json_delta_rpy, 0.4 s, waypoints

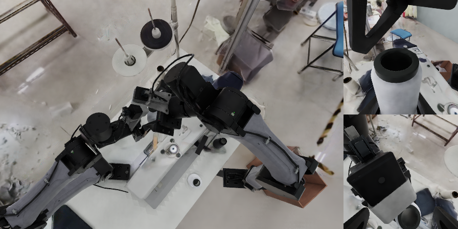R 192 79 370, 7 72 -69, 100 -8 1, 91. L 198 84 299, 51 -81 -30, -84 -54 3, 46. Camera 48 5 890, 25 4 -97, 5 -100 -2

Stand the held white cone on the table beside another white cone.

{"right": {"position": {"x": -0.3, "y": 6.0, "z": 0.0}, "rotation": {"roll": -0.2, "pitch": 0.6, "yaw": 0.0}, "grip": 1.00}, "left": {"position": {"x": -5.5, "y": -3.3, "z": 22.8}, "rotation": {"roll": -3.4, "pitch": -3.7, "yaw": -1.2}, "grip": 0.29}}
